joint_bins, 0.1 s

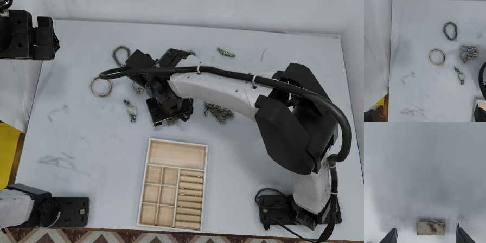R joints 53 123 90 -58 1 33, 240 13 23, 0 0 -100, 36 -93 0, 54. L joints -16 79 99 -86 -6 -13, 272 254 307, 44 0 -90, -1 -100 0, 92. Camera -1 2 702, 32 -3 -95, -1 -100 3

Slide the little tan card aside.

128 128 126 130 128 128 150 128 128 128 128 128 128 255
